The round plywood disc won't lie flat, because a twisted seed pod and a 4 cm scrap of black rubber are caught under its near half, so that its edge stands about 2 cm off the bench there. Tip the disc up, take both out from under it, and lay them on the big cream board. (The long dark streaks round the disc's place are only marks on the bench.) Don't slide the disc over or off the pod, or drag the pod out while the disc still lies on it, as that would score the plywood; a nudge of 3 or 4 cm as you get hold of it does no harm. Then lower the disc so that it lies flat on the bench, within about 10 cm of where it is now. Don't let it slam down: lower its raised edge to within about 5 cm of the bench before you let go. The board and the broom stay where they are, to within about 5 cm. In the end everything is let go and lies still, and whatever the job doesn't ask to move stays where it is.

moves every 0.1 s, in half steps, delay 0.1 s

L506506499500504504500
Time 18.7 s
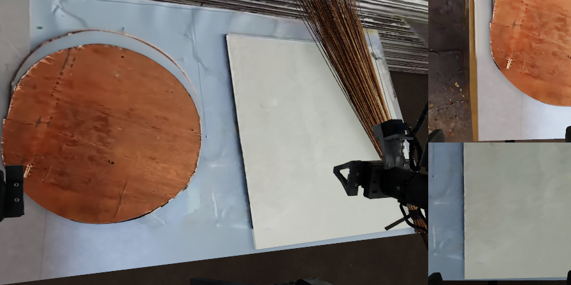C563 R629645299494589545599501512094 L461644281494589546599501510094

L512512497503506508500
L525526493506514520493
L539526490515522531493
L545524490522526540491
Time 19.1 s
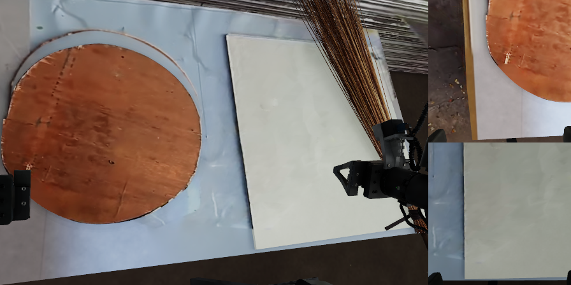C563 R629645299494589545599501512094 L466652279494590543600505503088

L540520494526526544494
L534522501527526546491
L531524505527526548494
L531524507527526548491
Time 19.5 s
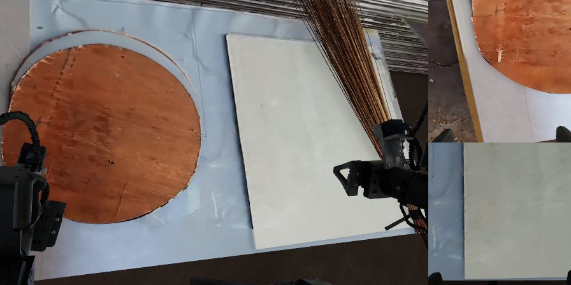C563 R629645299494589545599501512094 L476661275486585550596524485077

L531522507529524547494
L531518507531522547491
L529518505531522545494
L529518505531520545491
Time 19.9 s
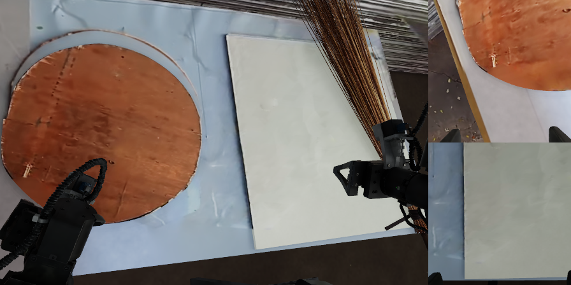C563 R629645299494589545599501512094 L485670272479578559583546469066

L529516505530520543494
L533516507532520541491
L535516505532520541494
L535516505532520539491
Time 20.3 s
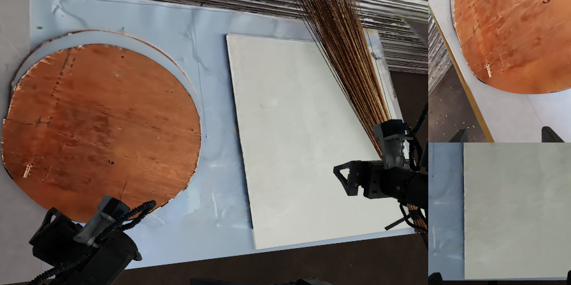C563 R629645299494589545599501512094 L493680270475568569565565459055

L537516504532520539494
L539520506530520539491
L541524504528522539494
L545528506528522539493
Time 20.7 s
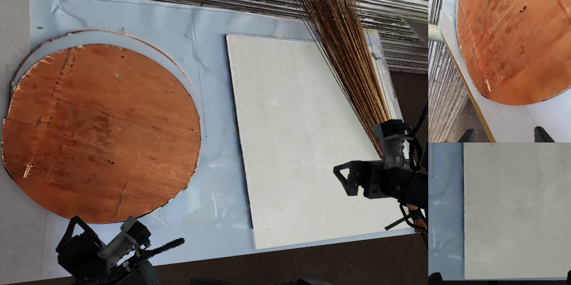C563 R629645299494589545599501512094 L500687268476556579543579457044

L547530505528522537500
L551532509527520531500
L549532511527516526500
L542522514524510518500
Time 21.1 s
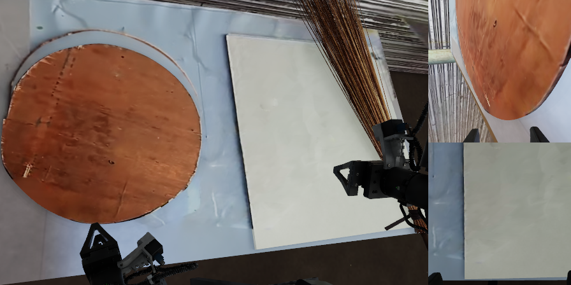C563 R629645299494589545599501512094 L508698267478547585519588456040

L536514515523508512500
L533508513521508508500
L529508509519508508500
L525506508515506511500
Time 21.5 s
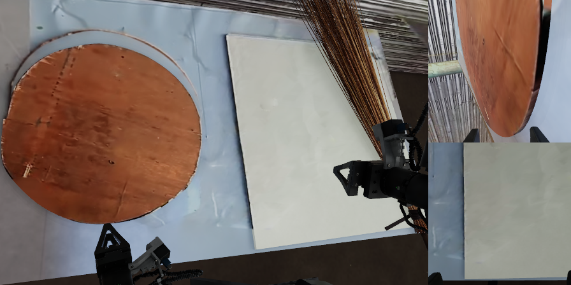C563 R629645299494589545599501512094 L513704268480542589511591460040

L519502508515504509500
L513498507513504507500
L511496505513504507500
L510498503511502509500
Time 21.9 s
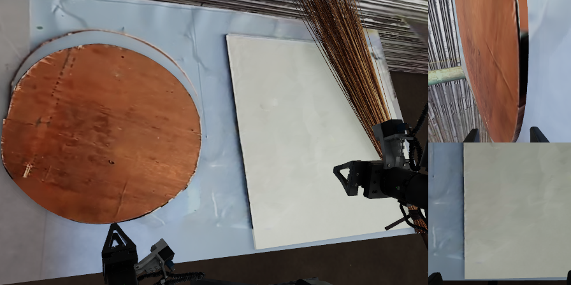C563 R629645299494589545599501512094 L515706269482539590508592462040

L510500503511502511500
L510500503511502509500
L509492505511502505500
L505488506511500505500
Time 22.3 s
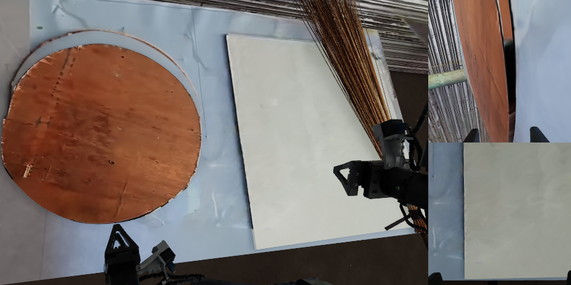C563 R629645299494589545599501512094 L517709269483538591504593462040

L500486504511500505500
L496488502509498505500
L496490500509498507500
L494490501507498507500
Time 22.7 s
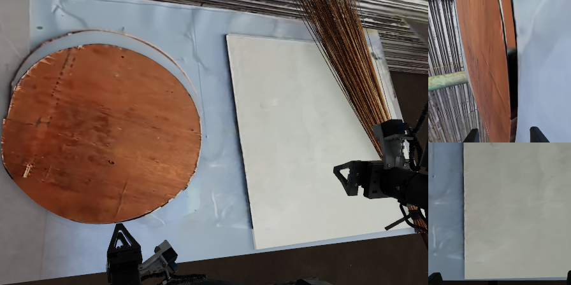C563 R629645299494589545599501512094 L518708269483537592505593464040

L496492500507500505500
L496492500
L498496500
hold
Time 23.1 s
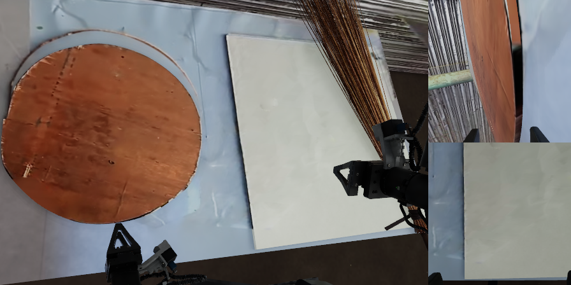C563 R629645299494589545599501512094 L517707269482534592502594466040

hold
hold
hold
L502506502
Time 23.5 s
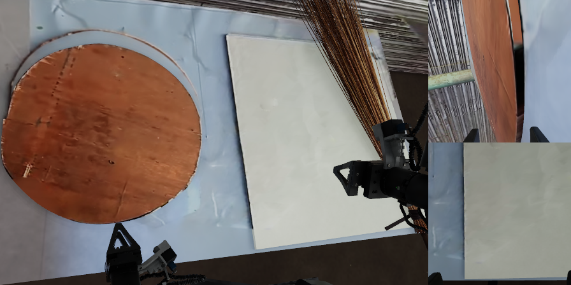C563 R629645299494589545599501512094 L517707269482533593502594467040

L505510506
L507522513
L506534522
L503532534
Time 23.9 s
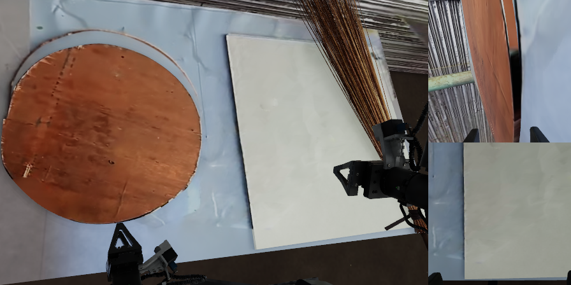C563 R629645299494589545599501512094 L518709270483533593500594467040

L503524546
L507512556499500492500
L512506559497504492500
L515504551497508492500
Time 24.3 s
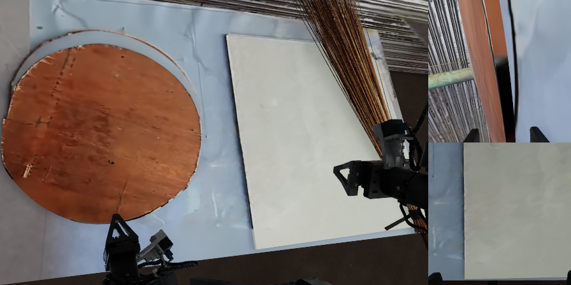C563 R629645299494589545599501512094 L515712277478532592500595468040

L516502543497510492500
L519498526495510492500
L518492516495510494500
R488506499502494502500 L515470513495508494500
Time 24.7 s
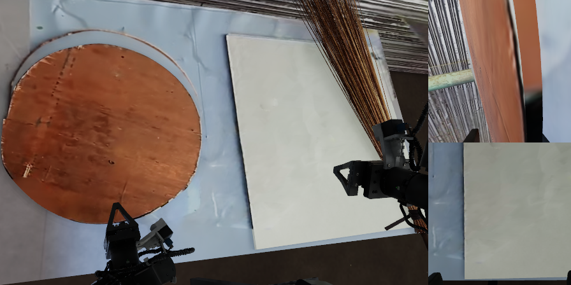C563 R629645299494589545599501512094 L515712281479532592499595467040

R478514500502490502500 L516446515497506492500
R456526500506480503491 L512422519497504490500
R438526500513472507491 L510410521497504492500
R436520500517470508495 L510408523
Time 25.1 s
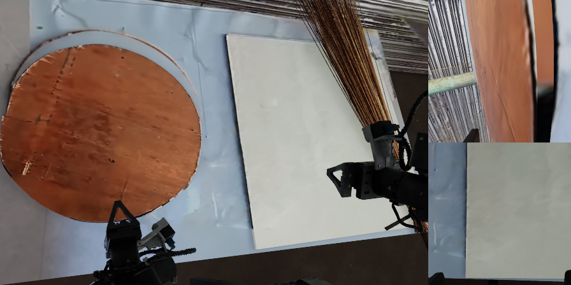C563 R625651298490590542598502518086 L515704282481534592501594466040

R434514504519468510493 L511402527
R433514509521466510493 L509400531
R427520509521464510500 L507392533
R445510509519472508500 L507412527
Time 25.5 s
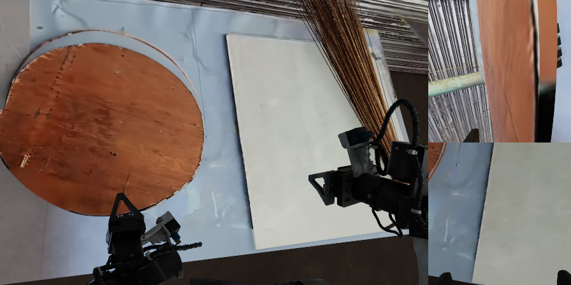C563 R615657297479588544594505534079 L515691285481535592500594465040

R445506511519472508493 L507410529499502494493
R441508512519470510493 L505406534495502494493
R428518507519466510500 L506388540495502490500
R444510505517472510500 L507398533499502486500
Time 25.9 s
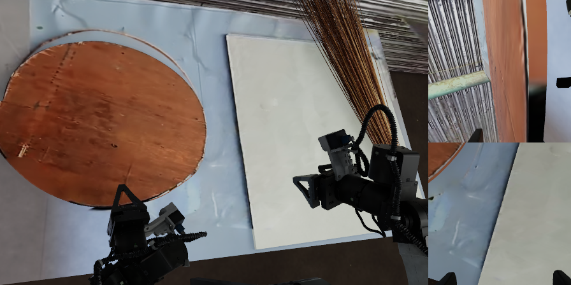C563 R608661297472586544589506544073 L515683289480538590499592461034

R442506508519472510493 L503400534495502486486
R438506508521470512493 L500404536487504487486
R426514503521464512500 L498390544483504486492
R442506504517472510500 L504408536488504485500
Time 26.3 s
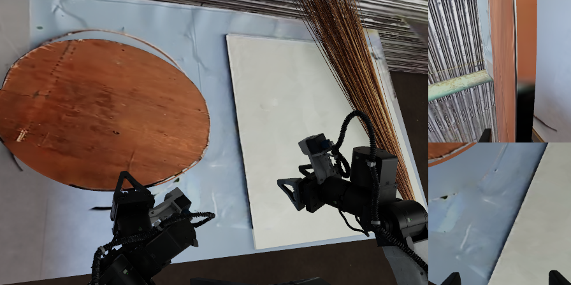C563 R600666297464583543583507556067 L514670294480544587502589455020

R442504508519472510492 L505420534485504487488
R438506508521470512492 L504432536479506492488
R428518503519464512500 L503418548477506490495
R442506504517470510500 L500426538485504487500
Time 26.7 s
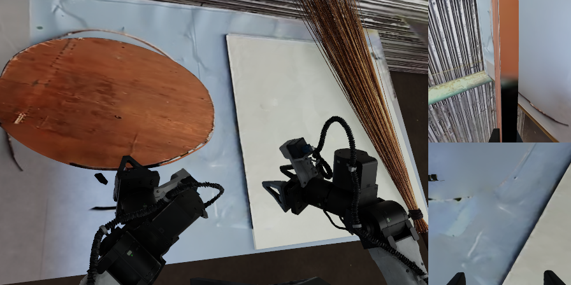C563 R592671296457580541575507566059 L514660300480553583504585447008

R440502508519470512493 L498430538485504487493
R435508508519468512493 L500432540481506488493
R424526503515464513500 L499422550477506488494
R438518504513470511500 L500442536481506488494
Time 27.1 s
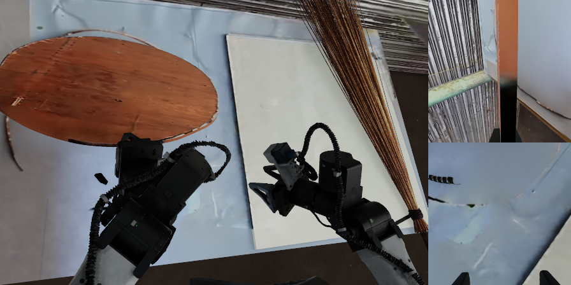C563 R585674296448576539566506575053 L513649308481559578507580441007

R444514505513472511493 L499456528481506490494
R446508507515474511493 L500462524481508490494
R446512503513474511500 L501460526479508490494
R450514501511476509500 L500466522481508490494
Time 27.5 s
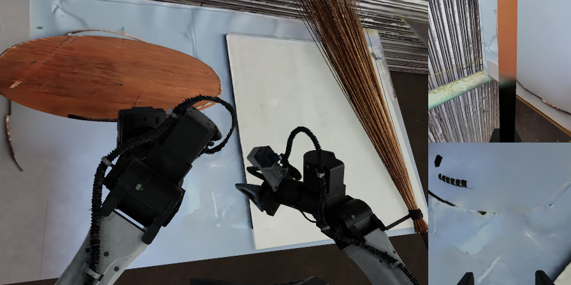C563 R578678297443573536557505582046 L512642314481565573509575435007

R458508502511478509500 L502474518483506490494
R464502502511480509500 L503482512485506491494
R468502501509482507500 L503486508487506491494
R470504499507484507500 L503488506489506491494
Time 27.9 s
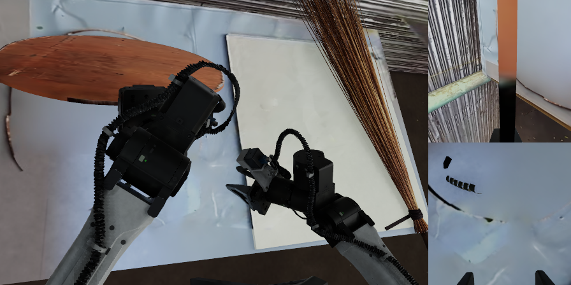C563 R574680297439571535552503585046 L511638318482569570509572432007

R470506497507484505500 L501488506489506491494
R472506497505486506500 L501488506489506489494
R474506497505486506500 L501488506489506489494
R478504496505486506500 L502492502489506491494
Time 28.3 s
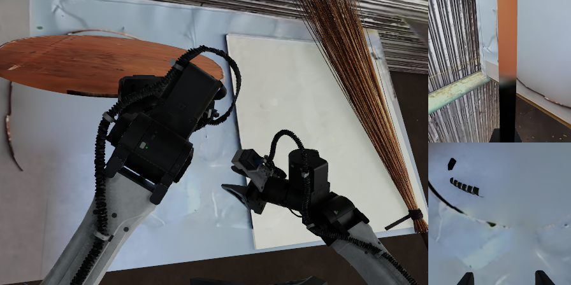C563 R572681297437570533549503587046 L511635320482571568510570430007

R481504496505488506500 L504496498491506491494
R483502496505490506500 L505500493493506491494
R483502496502490504500 L503502494493506491494
R485500495502490504500 L503502494493506493494
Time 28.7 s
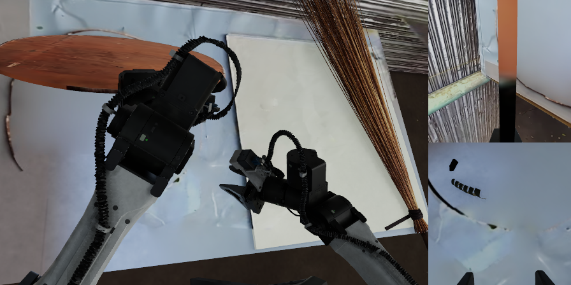C563 R571681297436570533548502588046 L511635321482571568510570429007

R485500495502492504500 L503502494493506493494
R488498497502494504500 L505502493493506493494
R492498497 L507504491493506493494
L511506491493506495494
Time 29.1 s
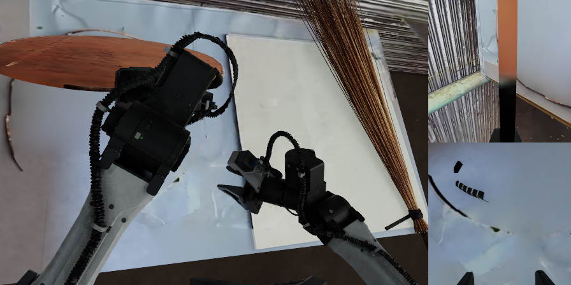C563 R570681297434568532545502589046 L509634321483572567511569429007

L511506493495504494494
L511508493496504496494
L510508495496504496494
L510508495496504496494
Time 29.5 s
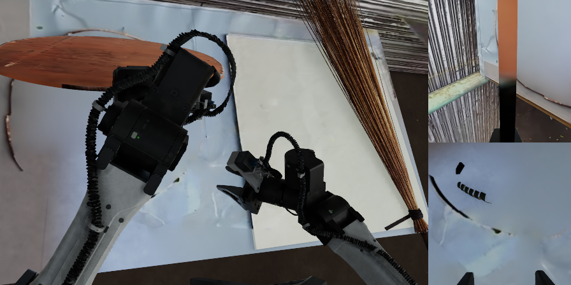C563 R569681297434568531545502589046 L509634321484572567511569428007

L510508495
L510506497
L510506497
L508506497
L508504499
L506504499
L504504500
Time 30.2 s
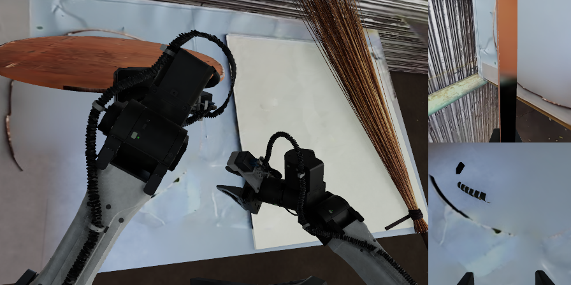C563 R569681297434568531545502589046 L510634320486574566511568427007

hold
hold
R488508501498502496500
R474514501497504494500
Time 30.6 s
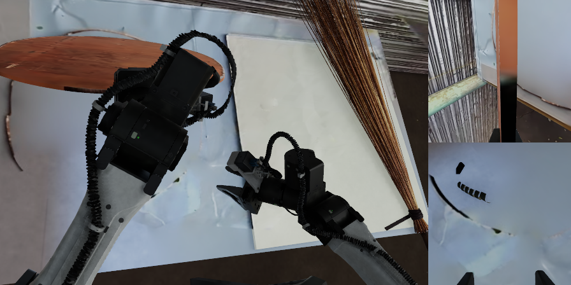C563 R569681296434568531544502590046 L510635320486574566511567427007

R450524505495508490500
R435524514495516488500
R436516524497520488500
R431502535499526490500
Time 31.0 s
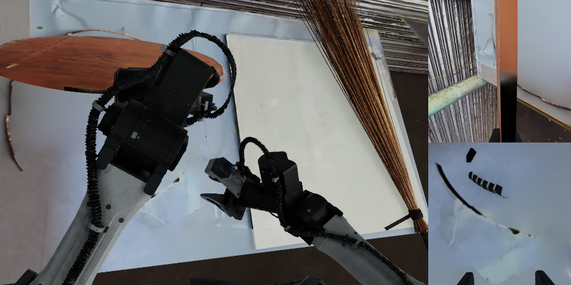C563 R559691292439576523542506591046 L510635320486574566511567427007

R428496541501528492500
R424500540501528490500
R423508536499528490500
R425512534499530488500
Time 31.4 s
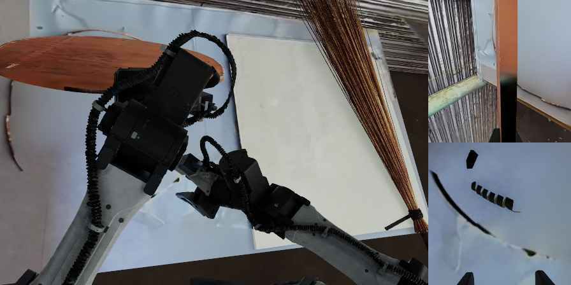C563 R546694293446581524547506588046 L510635320486574566511567427007

R427514531497530486500
R429516529494530484500
R432520525494530482500
R438524522492528483500
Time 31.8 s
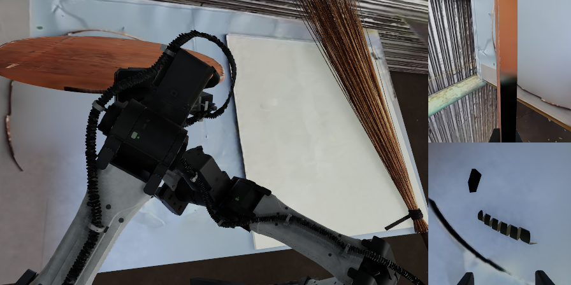C563 R531699295453584525554505584046 L510635320486574566511567427007

R439530518492528481500
R441532516492528479500
R441532516492526479500
R469520513494522482500
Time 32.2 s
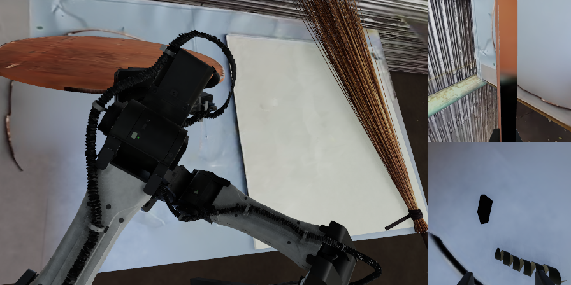C563 R517704296460589524560505580046 L510635320486574566511567427007

R479520512494522480500
R487518511494522480500
R477518514496520482500
R482522506496516482500
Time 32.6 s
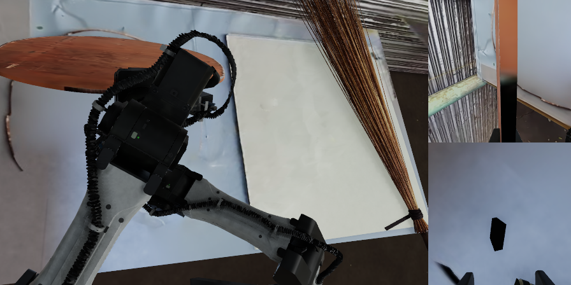C563 R509707297465591523564505577046 L510635320486574566511567427007

R492520505496516482500
R501516508496514484500
R505512510499514486495
R507510509499514486495
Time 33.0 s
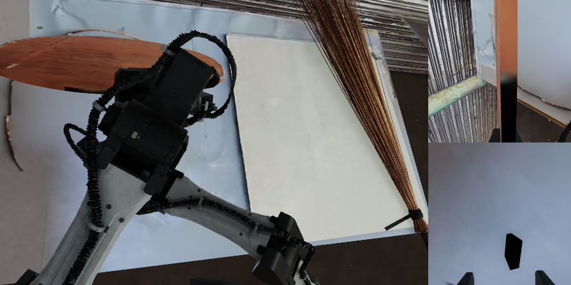C563 R505710296469593521566505575044 L510635320486574566511567427007

R503510510501512486500
R501512508501512486500
R503512506501512486500
R511512507501510486500
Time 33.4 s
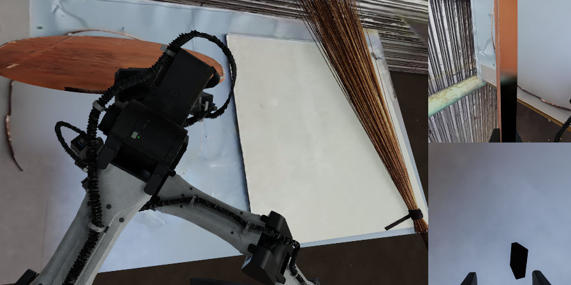C563 R502710297471593521568505574042 L510635320486574566511567427007

R517508508501510488500
R521506510501510490500
R517504510503510490500
R517504512503510492500
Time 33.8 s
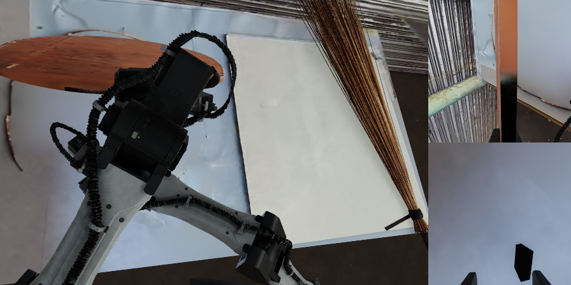C563 R502711296472594520568505573042 L510635320486574566511567427007

R515504513503508492500
R515504511503508492500
R511504507501506494500
R507502505
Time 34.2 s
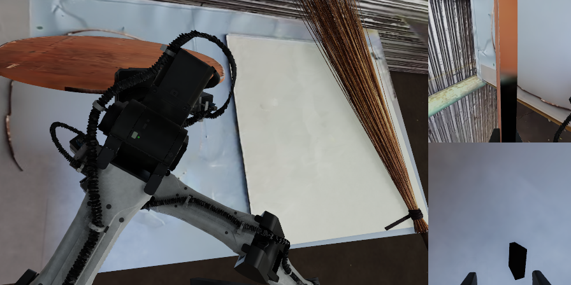C563 R504711297476595522570501571042 L510635320486574566511567427007

R504500504
hold
hold
hold
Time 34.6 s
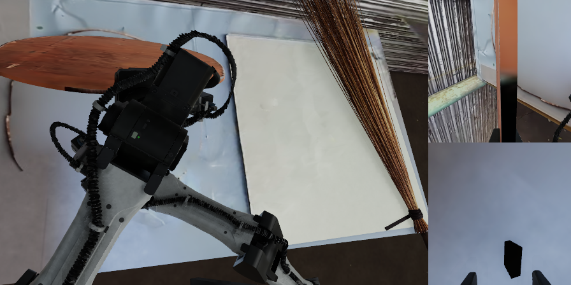C563 R504712297477595522571501570042 L510635320486574566511567427007

hold
R501508508
R503514514500502502500
R501516514
R501522514
R504528516500504502500
R504530516
R505534514
R505530512
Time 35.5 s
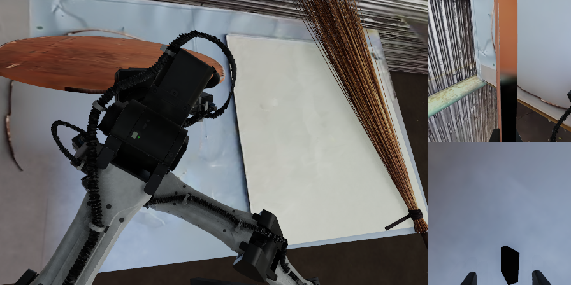C563 R504713299477595522572501570042 L510635320486574566511567427007

R505530510
R503530508
R503526508
R503522508
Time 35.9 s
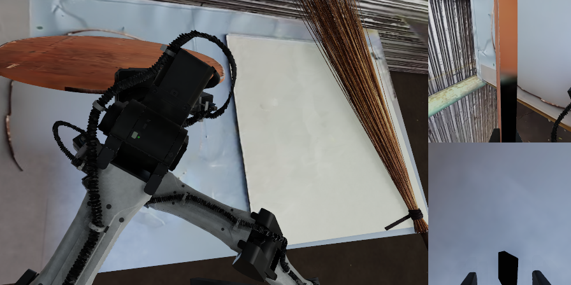C563 R505715299477595523572501569042 L510635320486574566511567427007

R505520506
R505518506
R505518506500502500495
R505516506500502500495
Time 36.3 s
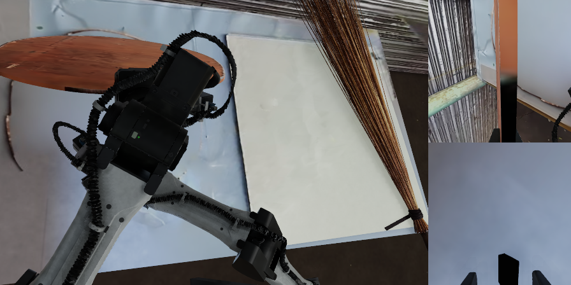C563 R505717299477595523572501569039 L510635320486574566511567427007

R503512506500502500490
R503508506500500500490
R500504504500500500490
R502504500500500498493
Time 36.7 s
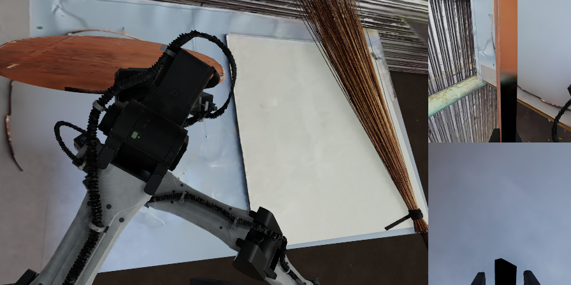C563 R505717300477595523573501569026 L510635320486574566511567427007

R502504498
R504504498
R504504498
R504504498
R504504498500500498495
R504504498500500498495
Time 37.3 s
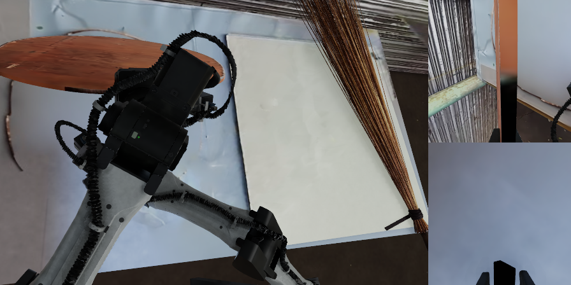C563 R505717300477594523573501569021 L510635320486574566511567427007

R504504498500500498490
R504504498500500498491
R504504498498500498494
R504504498498500498495
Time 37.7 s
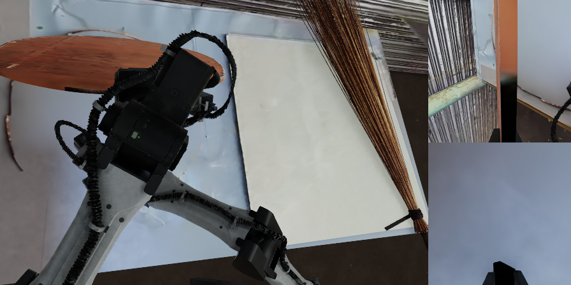C563 R504717300476594523573501569015 L510635320486574566511567427007

R504504496498500498495
R504504496498500498505
R504504498
R504504498
R504504496
R502504498
hold
R504490500
R506480499
R518454502500498500500
R532430503
R561424506500492500500
R583418510500486502500
R576416513503484506500
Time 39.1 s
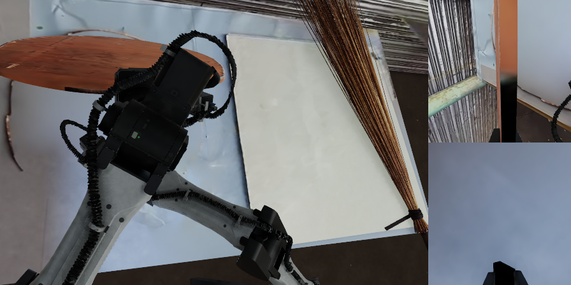C563 R514717300482596520573499569015 L510635320486574566511567427007

R562416520505478514500
R550416519508474521500
R548416515511470525500
R522416518513474527500
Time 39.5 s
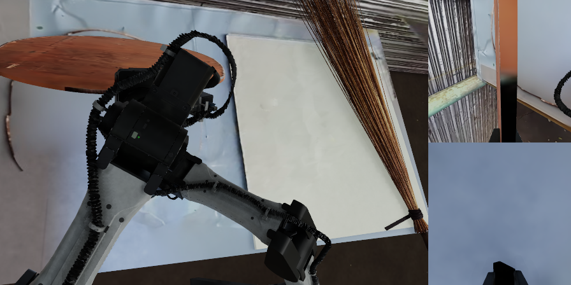C563 R532717301488598515569498573015 L510635320486574566511567427007

R516414525515474529500
R518416524515472529500
R538420520513470527500
R522420524515474527500
